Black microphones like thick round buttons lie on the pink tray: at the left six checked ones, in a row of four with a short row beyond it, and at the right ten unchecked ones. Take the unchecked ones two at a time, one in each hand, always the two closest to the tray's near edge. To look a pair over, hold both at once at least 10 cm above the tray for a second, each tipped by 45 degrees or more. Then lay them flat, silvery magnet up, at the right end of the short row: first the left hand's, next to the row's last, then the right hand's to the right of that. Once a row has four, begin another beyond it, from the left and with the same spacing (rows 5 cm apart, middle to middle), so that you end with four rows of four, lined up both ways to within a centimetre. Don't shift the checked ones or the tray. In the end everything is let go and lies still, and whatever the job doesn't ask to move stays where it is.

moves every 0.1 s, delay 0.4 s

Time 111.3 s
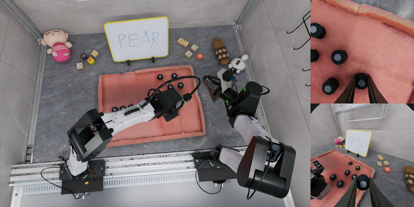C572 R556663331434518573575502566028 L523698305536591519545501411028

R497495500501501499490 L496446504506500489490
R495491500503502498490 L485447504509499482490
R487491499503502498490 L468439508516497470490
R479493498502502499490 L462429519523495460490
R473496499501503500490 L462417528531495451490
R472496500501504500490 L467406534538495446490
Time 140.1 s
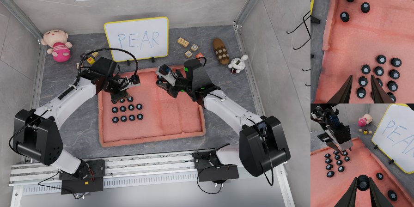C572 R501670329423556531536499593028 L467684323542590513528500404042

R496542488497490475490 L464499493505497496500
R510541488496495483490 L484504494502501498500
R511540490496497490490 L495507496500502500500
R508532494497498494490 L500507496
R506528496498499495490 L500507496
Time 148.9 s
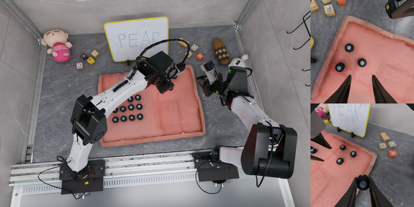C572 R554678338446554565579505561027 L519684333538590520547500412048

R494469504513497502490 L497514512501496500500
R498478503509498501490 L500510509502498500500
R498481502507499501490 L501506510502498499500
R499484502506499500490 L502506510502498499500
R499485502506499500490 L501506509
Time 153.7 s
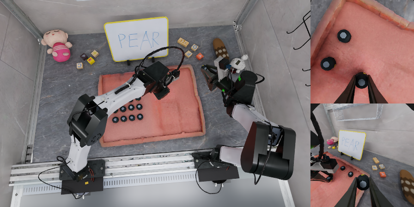C572 R553661343439518577578499562027 L510694329539590522555497416028

R482504497498505502490 L483408516540499460490
R489510499497505502490 L490415512534500468490
R496509499497503502490 L500432511526501479490
R498508498498501502490 L503452509518501487490
R499505497 L503464506512501492490
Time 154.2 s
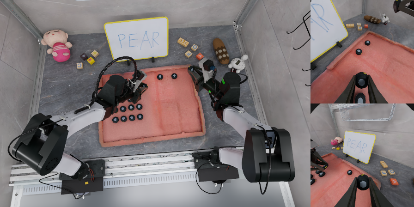C572 R540660342437518576577498564027 L490681330566555552564495424027

R499503496 L502472505509501494490
R499504496 L501477504507501495490
R499504496 L501478503507501496490
R499504496 L501480503506501496490
R499504496 L501481502506501497490
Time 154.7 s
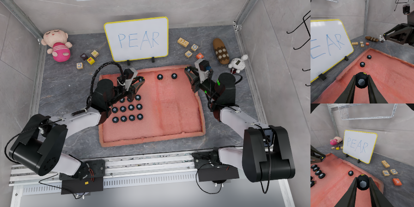C572 R536661342438519576578499563027 L487669334573527563566497425027

R499503497 L501483502505501497490
R499501499 L501485502504500498490
L501487502503500498490
L501489501503500499490
L501490501
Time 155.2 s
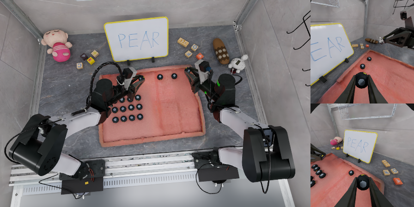C572 R536662341438519576578500563027 L487667334574524563565498424027

L500490501
L500492501
L501495501
L500499501
hold
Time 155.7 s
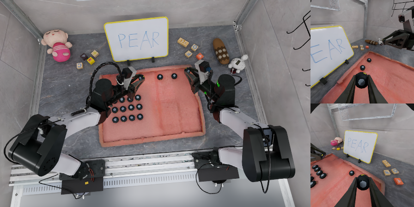C572 R536662341438519576578500563027 L487665334574522563565498424027

L500502500
L500503500
L500502500
L500502500499500500504
L500502500499500500490
L500502500499500500493
L500502500499500500493
L500502500499500500493
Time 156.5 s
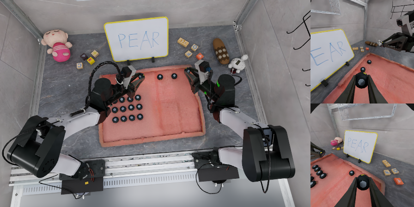C572 R536662341438519576578501563027 L487663335575520564565499424027

L497494501499502502490
L493485502500505504490
L478497500493509513490
L466513497487512521490
L455544491477516531490
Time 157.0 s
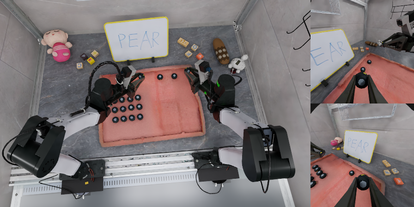C572 R536662341438519576578501563027 L487663335575520564565499424027

L451571484469519538490
L447582476466520543490
L444587470465521546504
L447582464467520543490
L449572463471519540493
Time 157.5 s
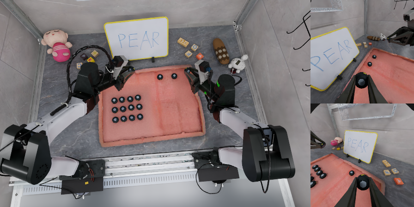C572 R536662341438519576578501563027 L477658340574533559561505421027

L461565461476515531493
L471560463481512522493
L482552469485508514490
L489546476489505508490
L493539480491503505490
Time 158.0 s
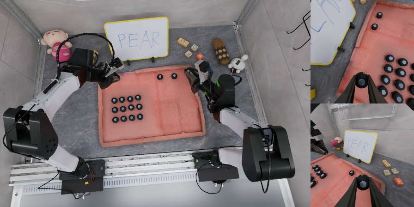C572 R536662341438519576578501563027 L456680340551581528541506409027

L495532483492502503490
L496524487493501503490
L496521488494501502490
L496520486493501502490
L497519485493501502490
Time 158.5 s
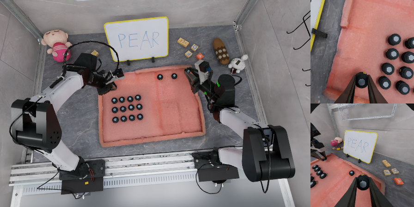C572 R536662341438519576578501563027 L451692334541590517534502406027

L497520485492500502490
L497520484492500502504
L497517486493500502490
L498510490495500501493
L499503495498500500493
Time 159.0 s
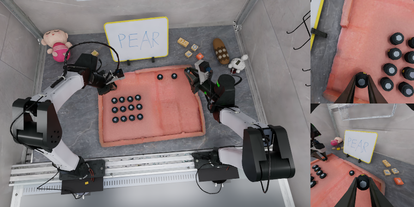C572 R536662341438519576578501563027 L450693335541590517533503406027

L500500498499501500493
L500500498
hold
hold
hold
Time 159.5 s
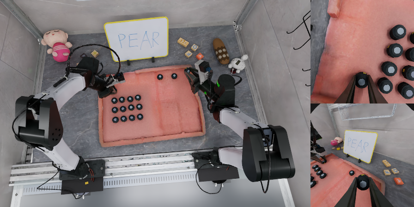C572 R536662341438519576578501563027 L450698332539591512533498406027

hold
R493498503499499499490 L500499501500500500516
R486495506498499497490 L500500501500499500516
R464502504493493492490 L501483506503499499511
R447507502489489487490 L502467512506499499500
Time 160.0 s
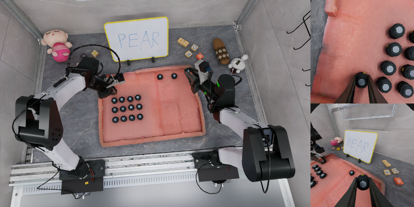C572 R536662341438519576578501563027 L450698331539591511532498405028

R433518497484485481490 L501456511506499499500
R428530493481483477490 L500448510507499499500
R428537490480483473490 L487456499504497497500
R430540488480483471490 L474467489501495496500
R432539486482483470490 L448475487501490495500
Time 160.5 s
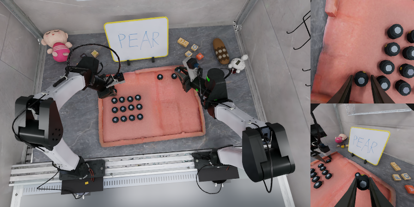C572 R522662341432528568571500571027 L450696331539592511532497405042

R434537486484482469490 L431478486501487494500
R435537485486482468490 L424488486501486493500
R437537483487481467490 L427496488501488493500
R447536482488483468490 L450500491503493494500
R458535481489484469490 L469500495504497495500
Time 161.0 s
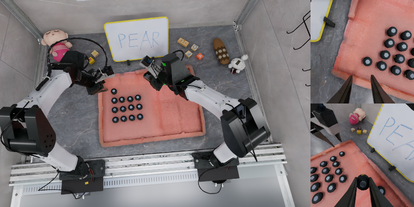C572 R487672339431561539549499587027 L437685332540590517542499409042

R481535483491489475490 L489501498503501496500
R499534485493493480490 L500501499502503498500
R514537485492496486490 L505501500501503498500
R513535489494497491490 L505500500
R509527494496498496490 L505500500
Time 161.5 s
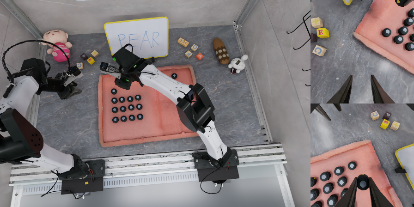C572 R455683337448584517525496597027 L409684329539588526558498419042

R506522497497499497490 L505499500
R503512501 L505499500
R500506503 L505500500
R501504503 L504500500
R501504502 L502500499
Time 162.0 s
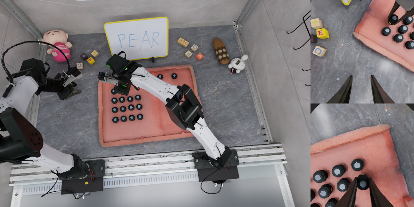C572 R457695332460591508520500598027 L409685329540588526557499418042

R501504502
R501504502
R501504501
R500503501
hold
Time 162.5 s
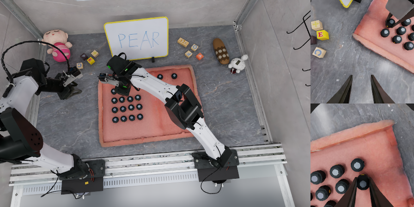C572 R457696332460592508520501598027 L410684329542587526556498417042

R499498500
R499498500
R499498500
R499498500
R499498500
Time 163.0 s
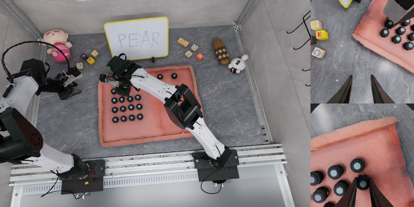C572 R457698332461592507519501598027 L410684329542587526556498417042

R499498500
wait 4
R500500500500500500516
R500501500500500501516
R498480503502500503511
R495459505504500505500
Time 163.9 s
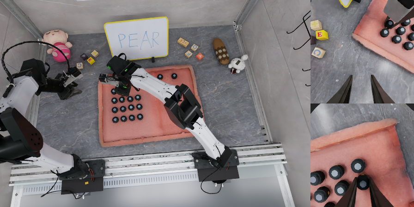C572 R457697332460592507519501598027 L410684329542587526556498417042

R497447504504500504500
R500440501503500503500
R522457505501506500500
R543475510500512497500
R567484516499520496505
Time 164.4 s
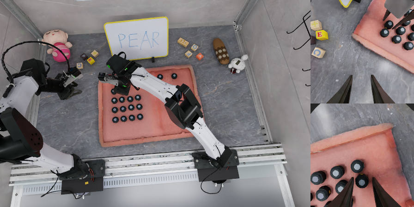C572 R455694333458591508519500598042 L410684329542587526556498417042

R578481523501527498505
R581476528504532501500
R580472530506534503500
R579477531507535503500
R580485530506535502500
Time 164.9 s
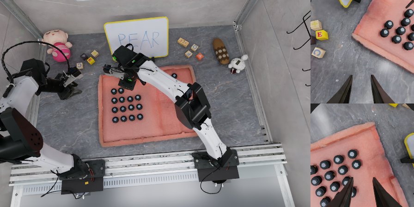C572 R464685335460591510526501597044 L410684329542587526556498417042

R582495529505535501500
R582500527505534501500
R571503524505530501500
R558503521506526501500
R534512514504517500500
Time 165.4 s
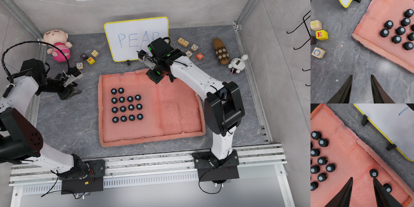C572 R502682346470592525566501575046 L410684329542587526556498417042

R516521506502510500500
R500517500502504500500
R494516497501501500500
R495511497
R496507497
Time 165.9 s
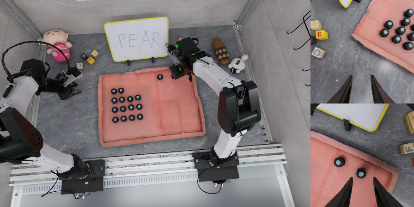C572 R527688353480592534587501550046 L410684329542587526556498417042

R498505497
R499505497
R499505496
R499504496
R500503498
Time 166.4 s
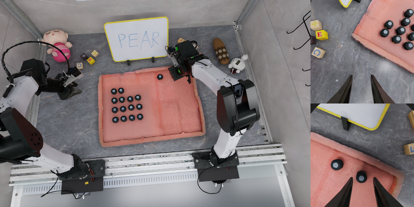C572 R526691353479591535587501549046 L410684329542587526556498417042

hold
R502500501
hold
hold
hold
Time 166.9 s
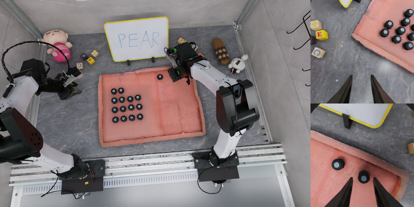C572 R525692352479591534587502549046 L410684329542587526556498417042

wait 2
R501506499
R502512498
R502517498
R501518501
R500512503
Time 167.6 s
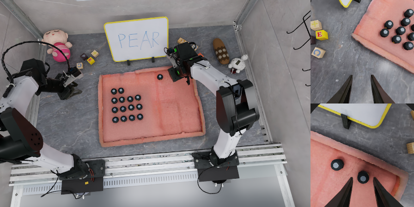C572 R526692352480591535587501549046 L410684329542587526556498417042

R500505504
R501504503501500500493 L505500501
R501504501500500499493 L509500502500501500500
R501504500500500499492 L518492505502498501500
R501504499499500500495 L528484509504495501500
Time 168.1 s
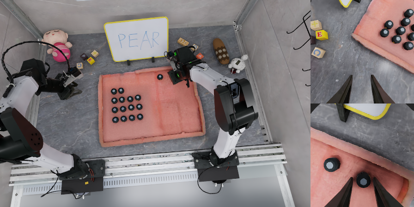C572 R526697351480592535587501548046 L410684329542587526556498417042

R500504499499500500481 L545481513505489501500
R500504498499500500484 L557479519505484501500
R500504497499500500492 L565481523504480500500
R501504497498500500492 L566484526503476499500
R499487502501500501492 L565487532503473499506
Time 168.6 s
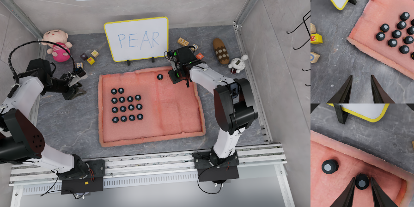C572 R526697353481591537588499548032 L417684328542587525556497417042

R497470507504500502490 L565488537503471499506
R497460506504500502490 L566488539504470498500
R497451505505499502490 L567490541505470498500
R506450503511498505490 L566495536504470498500
R514452500516497509490 L566498532503470499500
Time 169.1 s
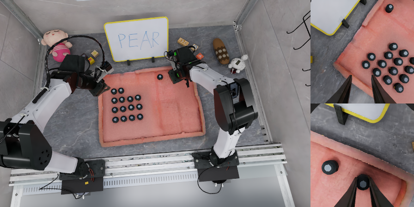C572 R526697353480591537588499548028 L447680332536588530567498425046

R518445497527492516490 L567500532504470499500
R519437501537487522490 L567502531504470499500
R514425506546482528490 L565504528503471499500
R507413511553478532490 L564506526503471499500
R503416513553477533490 L552508522503474500500
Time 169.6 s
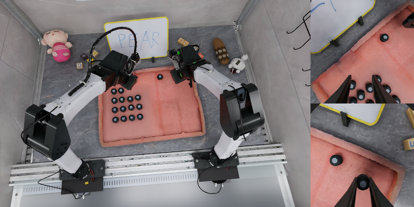C572 R529691349478589539587501548028 L477681340527589537583499444047

R500422509550477533490 L541511518502477500500
R495429507542479526490 L519521510501482502500
R493434504535482520490 L504529506500486503500
R487444502526486513490 L490526507500489503500
R483456499519488508490 L487520512502491502500
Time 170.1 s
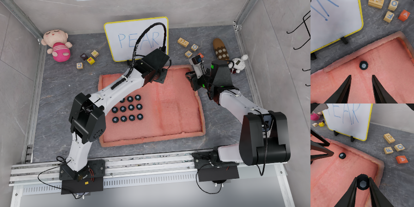C572 R542680346448556564581508558028 L507684348518588545594498466047

R486468498513492504490 L490513512503493502500
R491475499510495503490 L495508512504495501500
R493479500508496502490 L496505513504495500500
R495481500507497501490 L497505512504495500500
R495482500506497501490 L497505512504495501500
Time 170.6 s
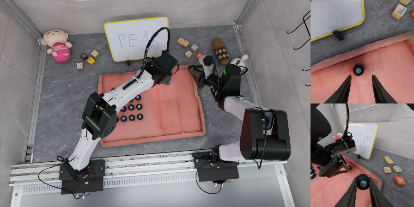C572 R542668347431526568571506570028 L510691348511589543597500476047

R496482500506498501490 L497505511504496501500
R496483501506498501490 L497505510503497501500
R497484501505499500490 L499501508503498500500
R499486501504499500490 L500498505
R500489502503500500490 L501496503
